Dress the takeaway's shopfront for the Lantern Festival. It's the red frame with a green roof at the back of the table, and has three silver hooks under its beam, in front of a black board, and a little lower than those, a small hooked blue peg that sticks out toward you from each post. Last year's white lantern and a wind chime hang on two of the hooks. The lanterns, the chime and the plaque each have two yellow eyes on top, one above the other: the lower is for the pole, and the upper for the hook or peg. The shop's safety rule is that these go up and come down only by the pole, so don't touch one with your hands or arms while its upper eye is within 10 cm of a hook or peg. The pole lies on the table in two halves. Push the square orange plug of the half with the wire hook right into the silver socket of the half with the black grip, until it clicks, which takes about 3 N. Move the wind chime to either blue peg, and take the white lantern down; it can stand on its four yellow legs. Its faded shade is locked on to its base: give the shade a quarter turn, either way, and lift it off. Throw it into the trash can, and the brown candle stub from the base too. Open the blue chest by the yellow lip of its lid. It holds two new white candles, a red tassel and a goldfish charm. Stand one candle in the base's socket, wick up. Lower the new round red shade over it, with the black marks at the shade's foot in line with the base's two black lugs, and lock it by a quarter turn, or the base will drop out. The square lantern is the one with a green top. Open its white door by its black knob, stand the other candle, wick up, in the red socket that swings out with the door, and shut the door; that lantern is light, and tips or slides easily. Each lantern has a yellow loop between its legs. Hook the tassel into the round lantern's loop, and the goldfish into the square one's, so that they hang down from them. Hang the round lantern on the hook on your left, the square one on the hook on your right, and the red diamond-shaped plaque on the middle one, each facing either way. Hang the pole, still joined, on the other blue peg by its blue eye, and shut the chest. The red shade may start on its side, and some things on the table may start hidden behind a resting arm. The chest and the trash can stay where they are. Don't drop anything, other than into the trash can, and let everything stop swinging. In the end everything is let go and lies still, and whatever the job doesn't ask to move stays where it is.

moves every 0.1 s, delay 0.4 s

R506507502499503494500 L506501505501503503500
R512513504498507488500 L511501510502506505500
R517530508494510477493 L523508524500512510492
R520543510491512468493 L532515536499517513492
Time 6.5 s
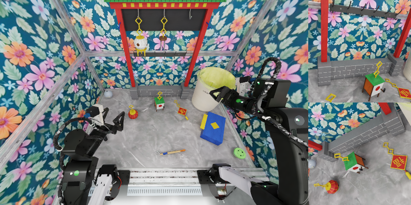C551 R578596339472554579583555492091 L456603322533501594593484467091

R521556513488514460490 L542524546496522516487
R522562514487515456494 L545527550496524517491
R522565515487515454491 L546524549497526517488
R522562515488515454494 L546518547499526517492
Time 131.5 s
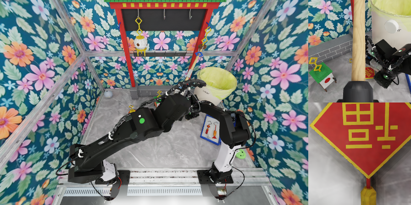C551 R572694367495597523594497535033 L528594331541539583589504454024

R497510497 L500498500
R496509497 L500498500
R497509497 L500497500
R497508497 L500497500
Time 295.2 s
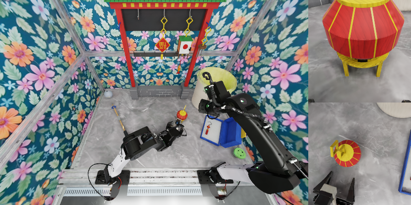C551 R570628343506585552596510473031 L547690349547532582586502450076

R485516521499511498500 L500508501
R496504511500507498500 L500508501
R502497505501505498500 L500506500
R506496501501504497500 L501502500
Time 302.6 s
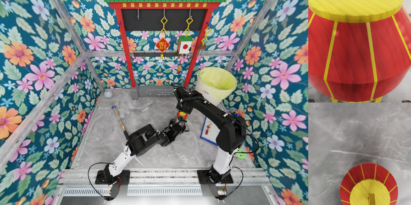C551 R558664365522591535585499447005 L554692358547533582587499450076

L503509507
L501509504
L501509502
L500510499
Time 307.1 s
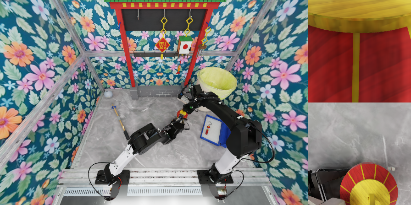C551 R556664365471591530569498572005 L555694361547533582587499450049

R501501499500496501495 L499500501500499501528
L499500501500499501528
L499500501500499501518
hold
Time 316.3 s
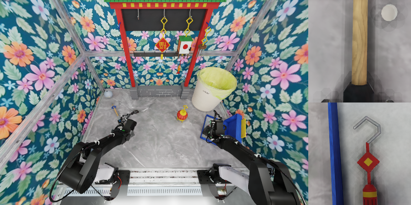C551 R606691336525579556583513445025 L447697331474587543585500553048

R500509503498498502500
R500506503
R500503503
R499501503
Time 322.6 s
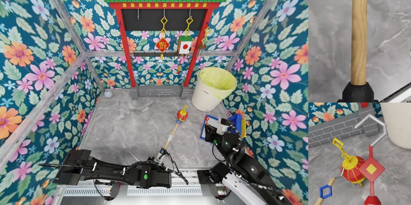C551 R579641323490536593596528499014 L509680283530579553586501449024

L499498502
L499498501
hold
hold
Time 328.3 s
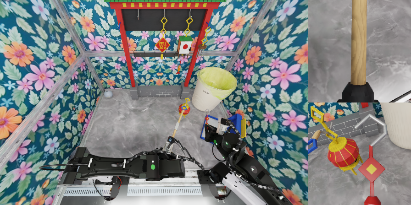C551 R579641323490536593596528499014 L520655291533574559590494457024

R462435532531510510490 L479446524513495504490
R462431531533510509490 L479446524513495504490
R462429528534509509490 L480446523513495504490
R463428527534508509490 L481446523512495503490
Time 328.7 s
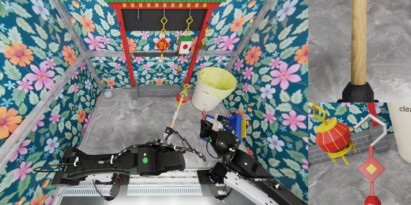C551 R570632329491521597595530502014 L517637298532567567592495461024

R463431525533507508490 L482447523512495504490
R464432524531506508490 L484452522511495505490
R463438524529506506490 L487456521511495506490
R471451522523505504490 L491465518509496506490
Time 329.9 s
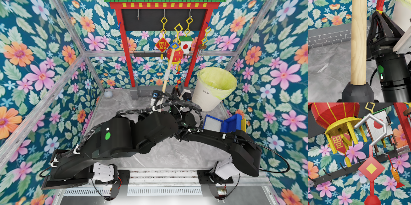C551 R531599359509461591594535505014 L506590315527544585596496471024

R498502510500500496490 L504504503501499503490
R497503505500499495490 L504504503501499503490
R497503504500499495490 L504504503501499503490
R497503504500499495490 L505504503
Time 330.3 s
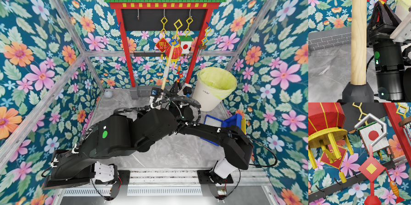C551 R534594365517457589592538501014 L505588316527544586596497472024

R497503504500499495490 L504504502
R497503504500499495490 L502502501
R497504504499499496490
R497504503499499497490
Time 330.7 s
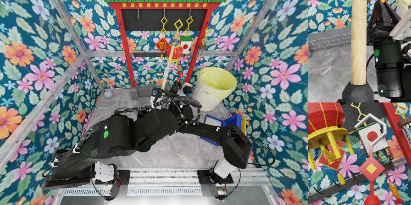C551 R534594366517457588592538501014 L506589316526543586596499472024

R497505502
R498505502
R499505501
R499504501
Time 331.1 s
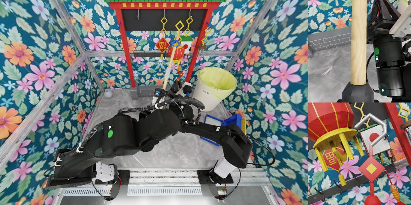C551 R534593367516455588593536502014 L506589316525544586596501472024

R500503501
R500503500
R501502500
hold
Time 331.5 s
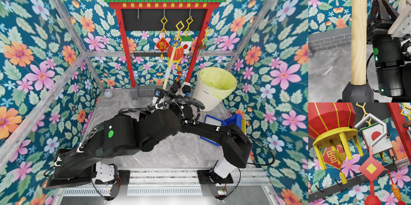C551 R533594367514455588594535502014 L506590316525544587596501472024

hold
hold
hold
R501501503500502501490
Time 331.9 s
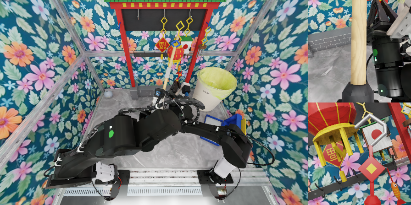C551 R533595367514456589594534502014 L507590316525544587596501472024

R502502507
R503503512500503501490
R504500514500504501490
R504495513501504502490
R504493512502503503490
R503493507502502503490
R502494503501502502490
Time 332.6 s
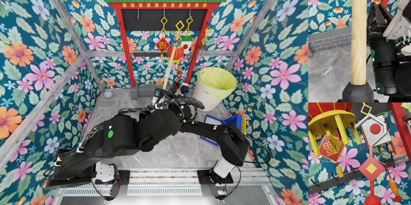C551 R533598370515457589595532500014 L506589316525543587596500472024

R497492501502500503490
R493490501502500503490
R489490503503499504490
R488491503503499504490
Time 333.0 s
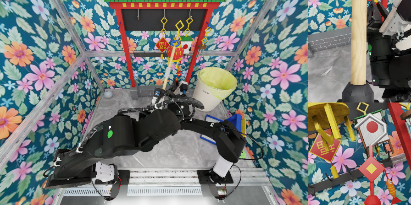C551 R533599374517457589595532497014 L506589316525543587596500472024

R492492502502500503490
R492491501502500503490
R492490500503499503490
R491490500503499503490
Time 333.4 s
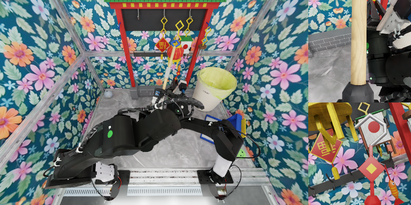C551 R532598375517457588595533497014 L506589316525543587596500472024

R489492501502499503490
R488491501502499503490
R490490499502499503490
R493492497502499503490
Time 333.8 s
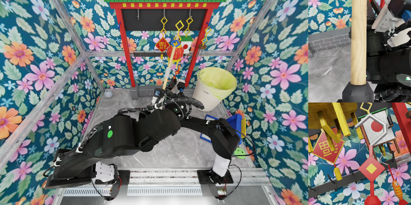C551 R530598377518456588594533498014 L506589316525543587596500472024

R495493496
R496493497
R496493497
R496493496
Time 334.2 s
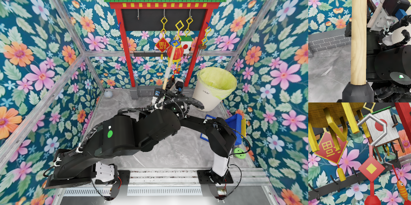C551 R528598378518455588594534498014 L506589316525543587596500472024

R497494497
R498497498
hold
hold
hold
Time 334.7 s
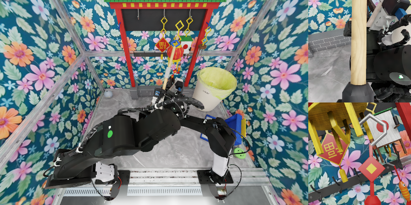C551 R527597378518455588594535499014 L506589316525543587596500472024

hold
hold
R499498499
R497497500
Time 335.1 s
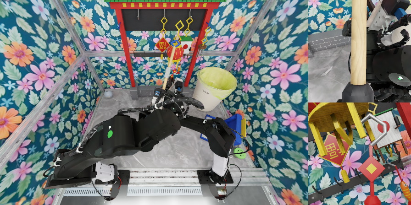C551 R527596378518455587593536499014 L506589316525543587596500472024

R494497500501499501490
R493498501
R492500502
R492500503
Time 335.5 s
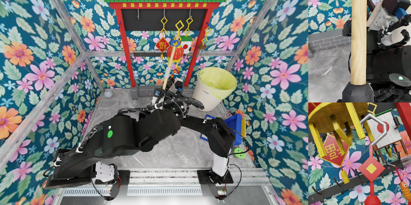C551 R527596378518455587593537499014 L506589316525543587596500472024

R491501502500499500490
R491502502
R490504502
R490504501500499499490
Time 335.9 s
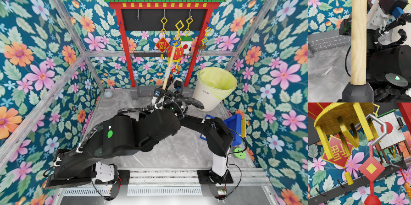C551 R525595378518454587593538501014 L506589316525543587596500472024

R491505501
R492505500499498498490
R493505499
R493505499
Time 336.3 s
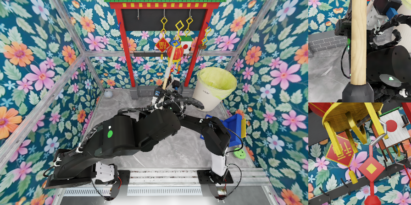C551 R522595378518454587592538502014 L506589316525543587596500472024

R494505499
R495504500
R497503501
R498502501
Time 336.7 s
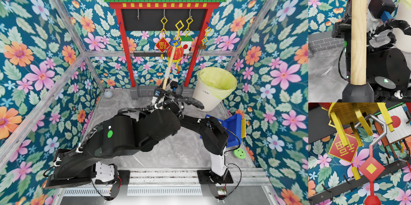C551 R520597378517454587592538502014 L506589316525543587596500472024

R499501500
R499501500
hold
hold
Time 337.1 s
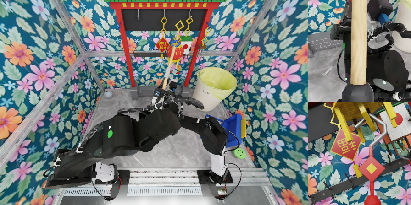C551 R519598378516454587593538503014 L506589316525543587596500472024

R499501500500499499532
R499501500499499499532
R499501500499499499526
hold
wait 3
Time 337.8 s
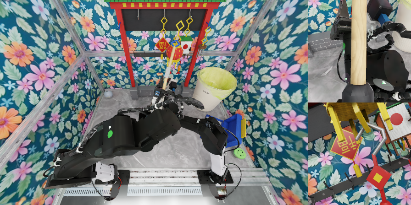C551 R519598378516454587593538503044 L506589316525543587596500472024

hold
R501497499
R502496499
R502496498
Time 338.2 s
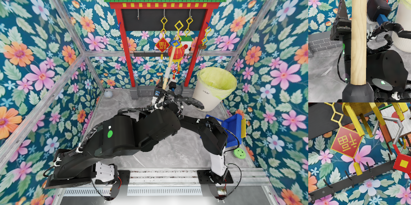C551 R519598378515455588593536503045 L506589316525543587596500472024

R502496498
R502496498
R502496498
R502496499
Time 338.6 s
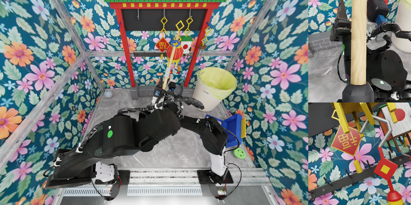C551 R518599379514455588593536503045 L506589316525543587596500472024

R502496499
R501497499
R501498499
hold
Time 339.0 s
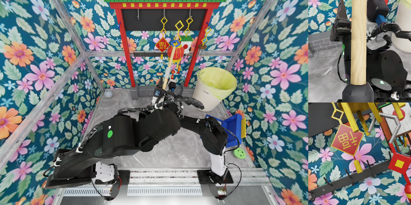C551 R518599379514455588593536503045 L506589316525543587596500472024

hold
hold
hold
R499503494500499499500
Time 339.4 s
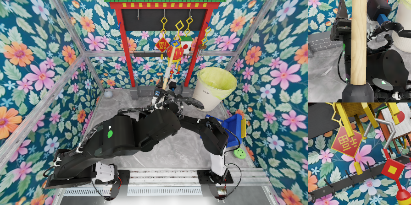C551 R519598378515455588593536503045 L506589316525543587596500472024

R498507487498498498500
R496512477497496496500
R495514470496495495500
R505521468493496494500
R515529470491497492500
R533537474486501491500
R546542478482505490500
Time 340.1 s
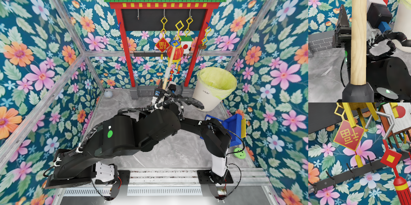C551 R518602374510458590594533505045 L506589316525543587596500472024

R556542479478508490494 L499500501
R564542479475510491494 L497500503499500499490
R568541478473511491492 L491500506
R572543478472512491495 L486500508500499499490
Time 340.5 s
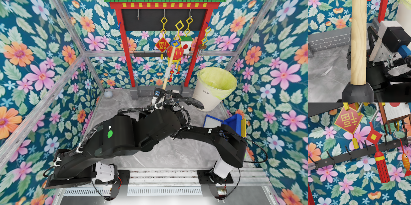C551 R524610363502466594597524506045 L506589316525543587596500472024

R571547477471512490493 L479499510501498499490
R570551476470511489495 L473495512501498497490
R569552475469510488493 L466494516502498496490
R569551474469509488495 L462494518502498496490
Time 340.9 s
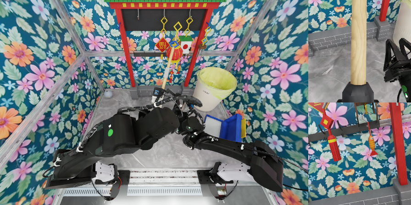C551 R544616353506485599598518496037 L505591318523545586596501473024

R565548473469507489492 L460495520502498497490
R562546472469505490495 L461494521503498497490
R558542473469503491493 L466495522503498497490
R555535474471501493495 L471495522503499497490
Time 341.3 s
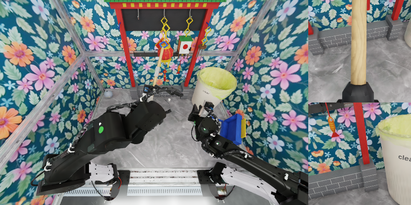C551 R567622344516506599598512483028 L495592323518546587598502479024

R554527476474500494493 L482492523503501497490
R552523477475498494495 L490490524503502497490
R554520478477498493493 L500487524503504497490
R554517479478497493495 L506486525503504497490
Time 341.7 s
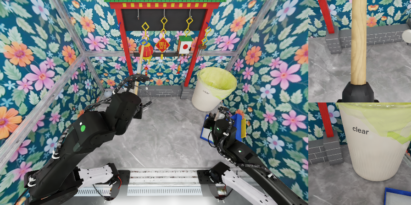C551 R590632335526528592596500473019 L477593330509546588599501489024

R557514479479498492495 L510485521504504497490
R559511480480499491500 L509482515505504496490
R559511481481501492500 L507481508506503496490
R560511481481502494500 L506478504507503495490
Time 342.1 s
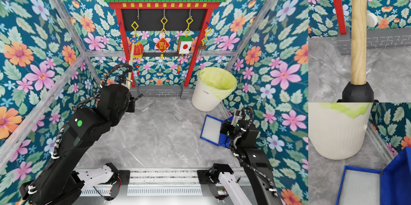C551 R613638326538546580592490462011 L470594337505547588600502494024

R547506486486502496495 L506480503507503495490
R535502491491503497495 L506482503506502495490
R519499497495500497500 L506482503506502495490
R511493500498499496500 L505482503506502495490
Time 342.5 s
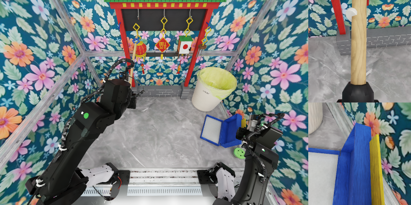C551 R635643316549559564586477455005 L470595341505549587600503493024

R509492501500500497500 L505484503506502496490
R508492502 L504489503504502497490
R508493502 L502495502
R508493502 L501498500
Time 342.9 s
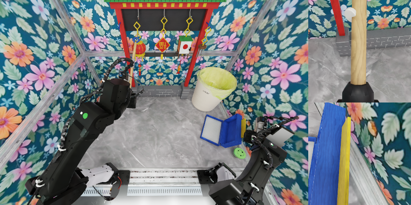C551 R645647313551566555585472455000 L471593341506548588600502492024

R507494502
R506496501
R504497501
R502498501
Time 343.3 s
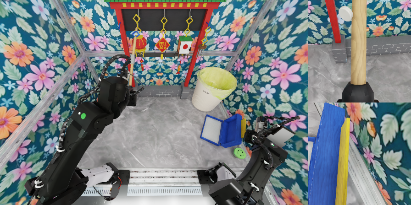C551 R645646313551566555585471455000 L472590342509544589600499491024

R501498501
hold
hold
hold
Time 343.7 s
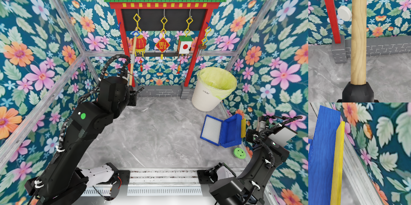C551 R647645313552565555584470455000 L472590342509544590600499490024

hold
hold
L500500502
L501500505500499501490
